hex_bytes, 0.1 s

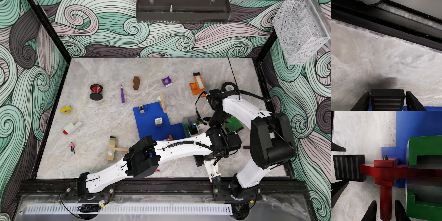R 193 830 306, -21 93 -30, -27 24 93, 25. L 171 847 218, -1 100 2, -96 0 -28, 50. Camera 890, 1 88 48, 100 -1 0

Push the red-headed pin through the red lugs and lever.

7FA7F87EB8097FF805BC1800800800800800800749
